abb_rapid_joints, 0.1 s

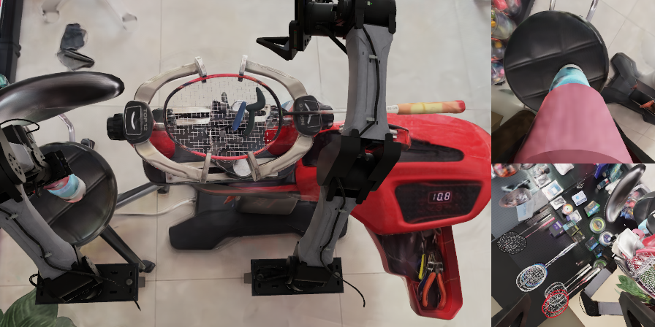R joints -6 123 129 -72 -66 57, 477 -126 1221, 27 89 -37, -59 -15 -79, 91. L joints 28 127 45 3 3 -1, 277 377 786, 18 6 -98, 48 -88 4, 78. Camera -3 2 1932, 26 -12 -96, -3 -99 11
T_ROB_R: MoveAbsJ [-6.0,122.9,128.7,-71.6,-65.5,56.9], vmax, fine, tool0;
T_ROB_R: g_MoveTo 90.6;
T_ROB_L: MoveAbsJ [28.2,126.6,44.9,2.7,2.6,-1.4], vmax, fine, tool0;
T_ROB_L: g_MoveTo 77.7;

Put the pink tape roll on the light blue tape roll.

T_ROB_R: MoveAbsJ [-5.9,122.8,128.2,-71.9,-65.4,56.8], vmax, fine, tool0;
T_ROB_R: g_MoveTo 91.6;
T_ROB_L: MoveAbsJ [27.6,127.1,44.5,0.8,1.0,-1.2], vmax, fine, tool0;
T_ROB_L: g_MoveTo 62.6;
